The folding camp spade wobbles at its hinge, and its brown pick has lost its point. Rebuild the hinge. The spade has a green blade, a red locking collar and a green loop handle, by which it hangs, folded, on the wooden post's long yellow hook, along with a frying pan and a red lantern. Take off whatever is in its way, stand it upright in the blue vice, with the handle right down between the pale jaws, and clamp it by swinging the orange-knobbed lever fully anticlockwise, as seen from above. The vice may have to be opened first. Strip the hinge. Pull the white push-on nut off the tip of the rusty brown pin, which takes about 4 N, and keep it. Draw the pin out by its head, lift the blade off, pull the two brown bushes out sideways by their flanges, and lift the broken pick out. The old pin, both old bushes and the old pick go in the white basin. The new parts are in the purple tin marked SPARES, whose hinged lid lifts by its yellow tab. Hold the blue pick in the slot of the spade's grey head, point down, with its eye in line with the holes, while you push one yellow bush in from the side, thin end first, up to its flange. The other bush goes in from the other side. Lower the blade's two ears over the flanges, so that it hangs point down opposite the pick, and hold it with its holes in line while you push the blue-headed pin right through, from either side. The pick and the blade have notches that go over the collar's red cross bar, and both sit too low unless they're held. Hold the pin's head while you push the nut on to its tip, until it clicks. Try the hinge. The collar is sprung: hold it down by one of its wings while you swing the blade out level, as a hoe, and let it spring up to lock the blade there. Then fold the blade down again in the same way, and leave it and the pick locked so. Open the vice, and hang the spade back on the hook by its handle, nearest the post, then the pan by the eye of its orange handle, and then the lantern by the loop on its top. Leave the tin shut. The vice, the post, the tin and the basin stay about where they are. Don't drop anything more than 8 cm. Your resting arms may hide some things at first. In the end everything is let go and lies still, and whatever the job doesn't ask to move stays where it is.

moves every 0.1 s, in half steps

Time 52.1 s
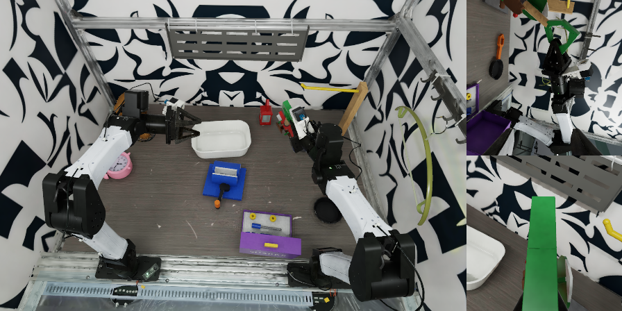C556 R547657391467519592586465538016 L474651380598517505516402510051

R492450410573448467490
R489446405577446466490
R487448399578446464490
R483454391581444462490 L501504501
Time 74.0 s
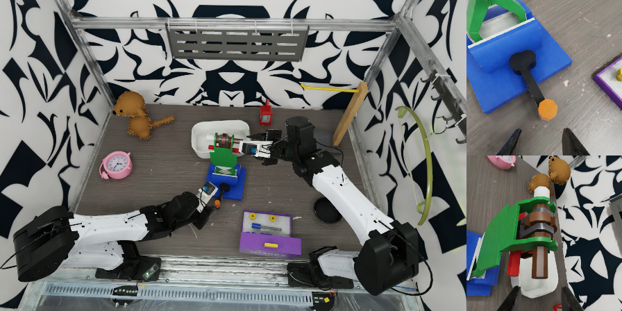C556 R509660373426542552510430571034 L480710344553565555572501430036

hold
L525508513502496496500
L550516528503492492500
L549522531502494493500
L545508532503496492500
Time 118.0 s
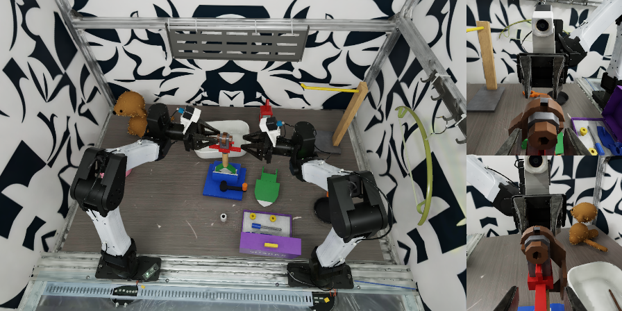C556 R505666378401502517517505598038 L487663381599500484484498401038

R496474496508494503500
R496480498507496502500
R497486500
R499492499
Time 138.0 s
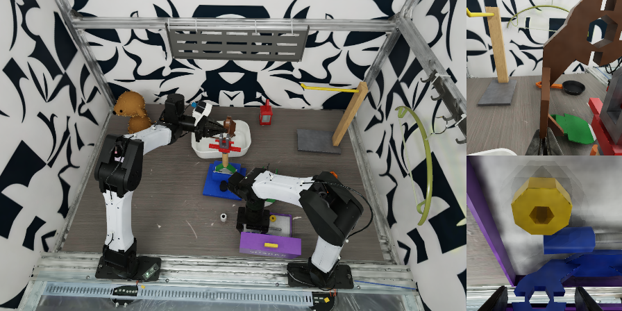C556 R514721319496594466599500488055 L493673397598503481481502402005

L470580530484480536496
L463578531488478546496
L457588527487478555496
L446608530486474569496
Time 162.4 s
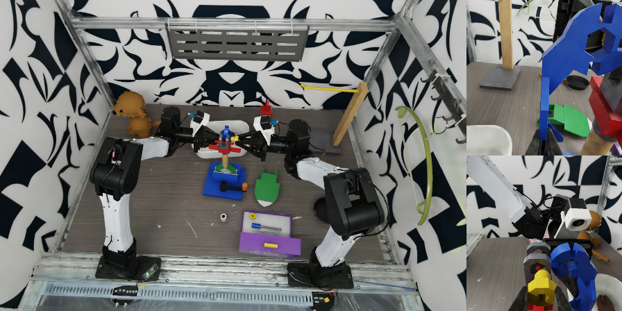C556 R501664379401501514514499599021 L491682393599506491492494401005

L502480458515522492496
L502480458515522492496
L502480458515522492496
L502480458515522492496
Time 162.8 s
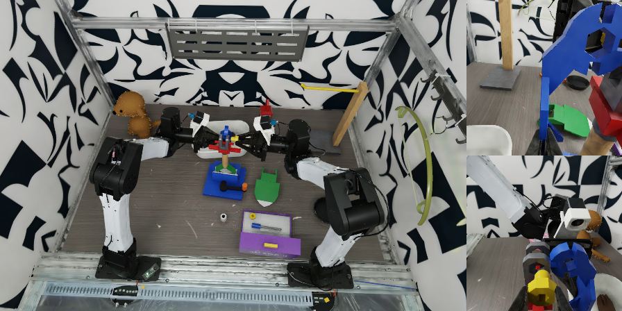C556 R501664379401501514514500599021 L491682393599505492492495400005

L504480459515522492496
L503480462513522494496
L502482463509520495496
L503484465504520496496
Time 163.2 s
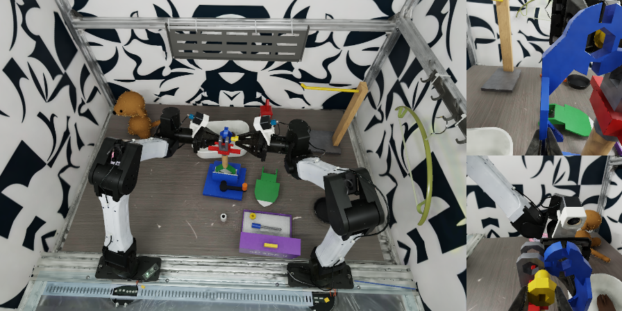C556 R501664379401501514514500599021 L490681393599505491491498400005

L502484466504520496496
L503484468506520495496
L503484468507520493496
L504484469507520493496
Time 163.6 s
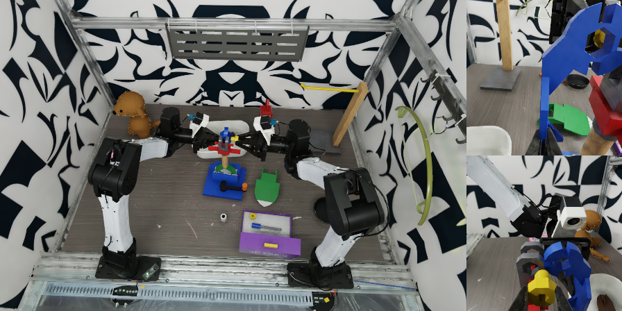C556 R501664379401501514514500599021 L490681392599506491491497400005

L504484469507520493496
L504484469507520493496
L504484469507520493496
L504484469507520493496
L504484469507520493496
L504484478507520493496
L502484487505520493496
L504482496505520493496
L506482503505520493496
L504488499503520494496
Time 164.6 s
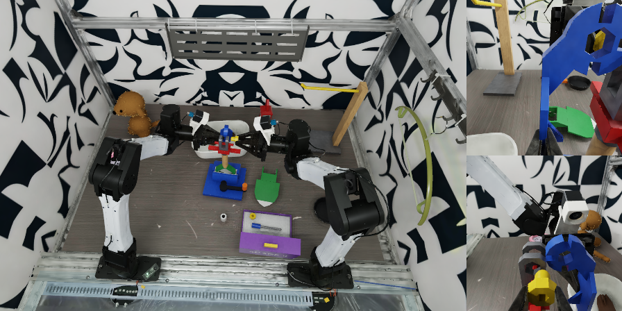C556 R501664379401501514514500599021 L491679394599505490490502401005

L504498502497518497496
L503504503493516498496
L504504507492514497496
L504506510490512498496
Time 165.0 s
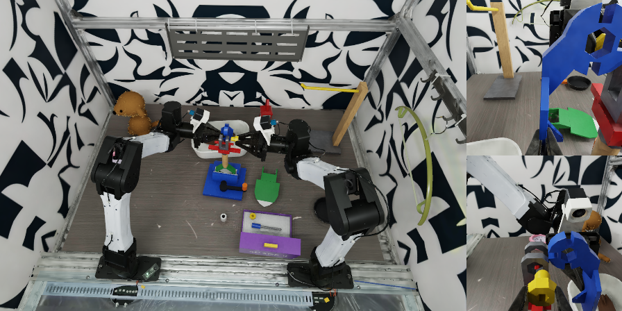C556 R501664379401501514514500599021 L491678395599504487487505401005

L502506514490510498496
L502504517489510499496
L501504513489508499496
L500506508489508499496
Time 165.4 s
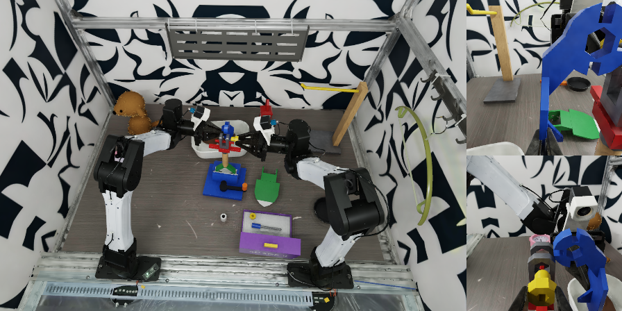C556 R501664379401501514514500599021 L492677396599503483483507402005

L498512507487504501496
L498516515486498505496
L496522531484490506496
L495522537483486508496
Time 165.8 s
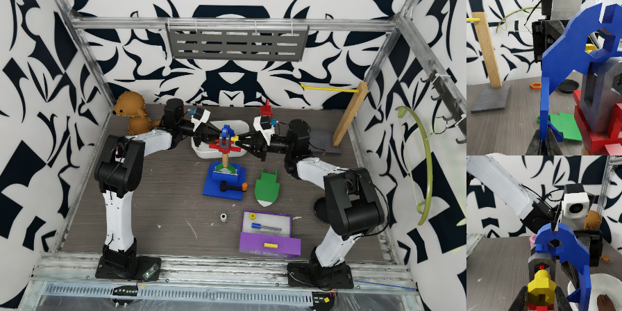C556 R501664379401501514514500599021 L493675392597501476476509403005

L495522537483486508496
L497524532483486508496
L497520527487488506496
L498512518493490504496
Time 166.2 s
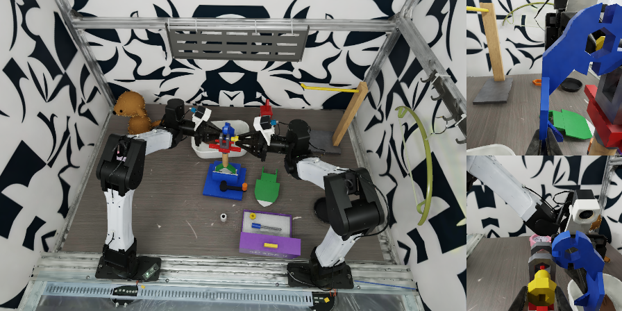C556 R501664379401501514514500599021 L493678396598503480480502402005

L498502510499494501496
L498498504
L497496500
L499496499
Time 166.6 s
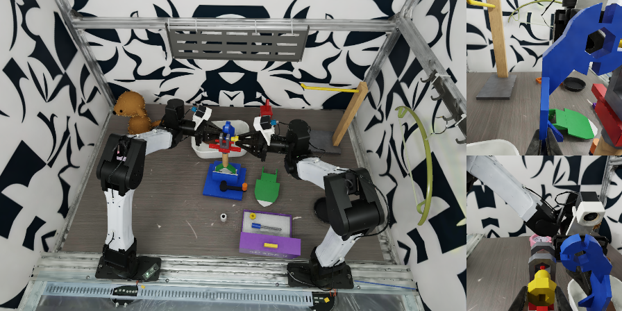C556 R501664379401501514514500599021 L493679397598503482482500402005

L497496497
L497496497
L497498497
L499498496
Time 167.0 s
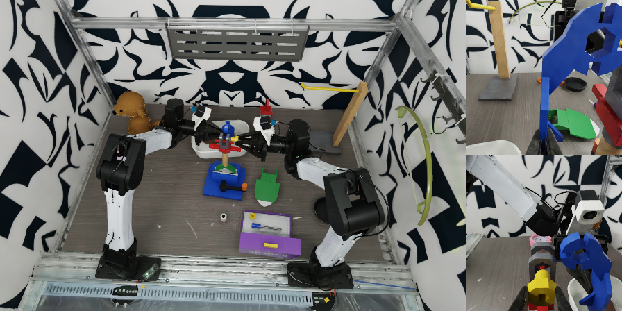C556 R501664379401501514514500599021 L492678397598503483483502402005

L500500494
L500500494
L500500494
L500500492
L501500489
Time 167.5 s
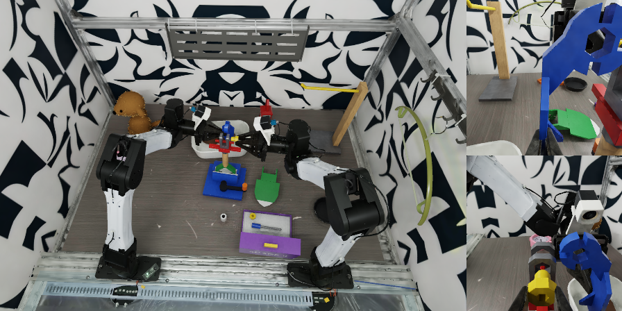C556 R501664379401501514514500599021 L492679397598503483482502402005

L499500487
L499496487
L499490487
L501486486
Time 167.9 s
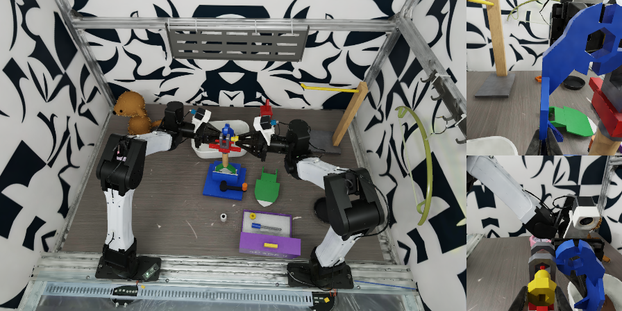C556 R501664379401501514514500599021 L492681396598503482482500402005

L501482489
L502478490
L502474493
L502474493
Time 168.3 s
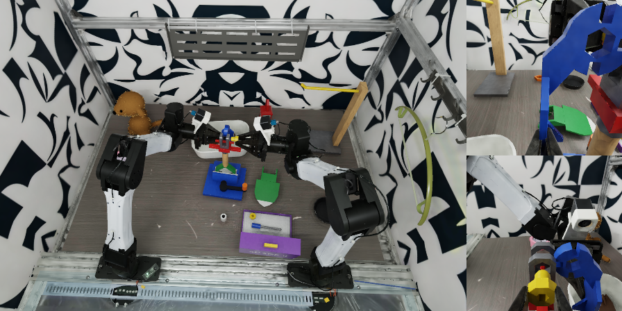C556 R501664379401501514514500599021 L492682395598503482482499402005

L502474493
L502474493
L502476493
L500482494
L500492497
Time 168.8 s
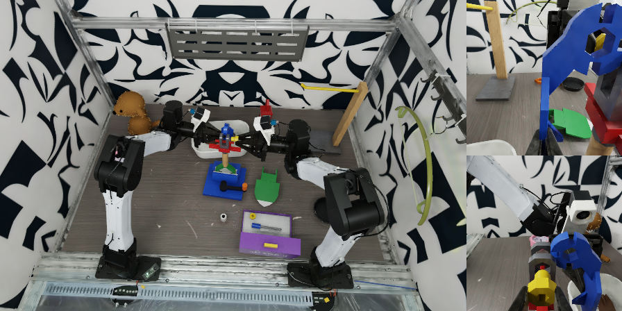C556 R501664379401501514514500599021 L492678395598503482482502402005

hold
hold
hold
L500502492
L501500486
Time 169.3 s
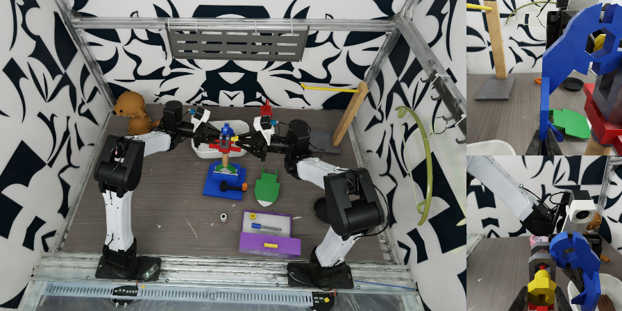C556 R501664379401501514514500599021 L492679394598503482482501402005

L498500480
L498494480
L500494479
L500492482
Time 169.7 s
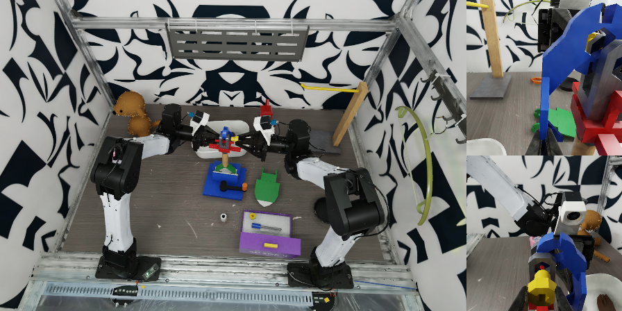C556 R501664379401501514514500599021 L491679391598503482482500402005

L500498482
L499502484
L502502490
hold
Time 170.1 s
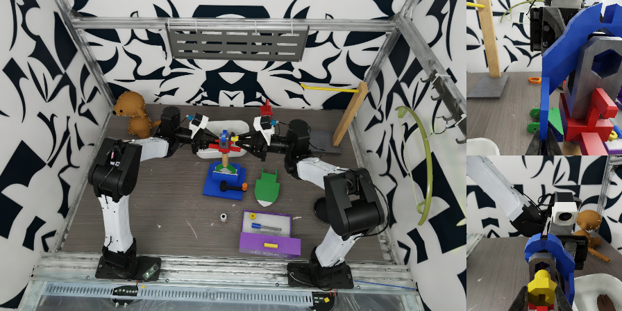C556 R501664379401501514514500599021 L491679388598503482482500402005

hold
hold
hold
hold
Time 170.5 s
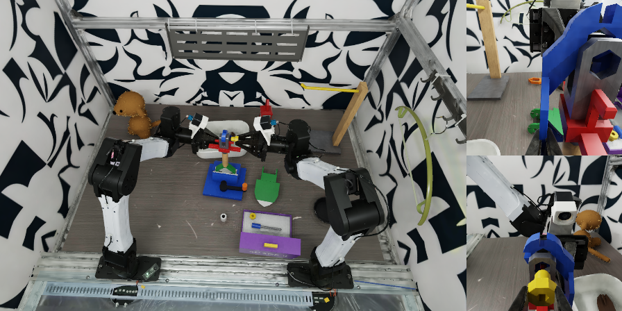C556 R501664379401501514514500599021 L491679388598503482482501402005

L500502500
L496506498
L496508498
L497510500
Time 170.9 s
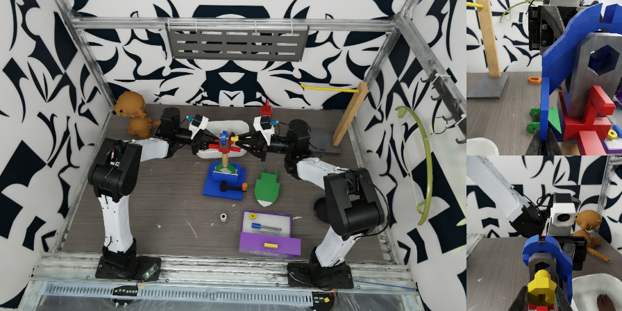C556 R501664379401501514514500599021 L491680388598503482482501402005

L499508501
L499510501
L499510501
L500510503
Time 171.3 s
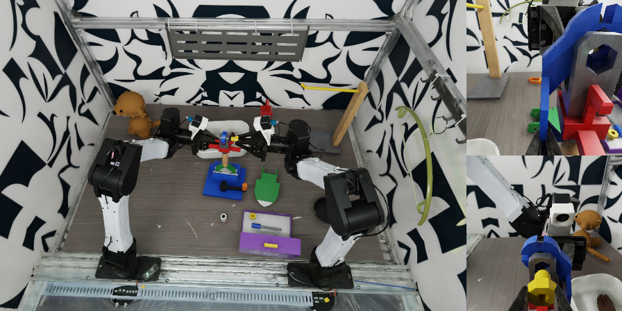C556 R501664379401501514514500599021 L491679388598503482482502402005

L500510503
L500510503
L499510501
L500510503
L500510503
L500510503
L499510501
L500510503
L500510503
L499510501
L499510501
L503506503
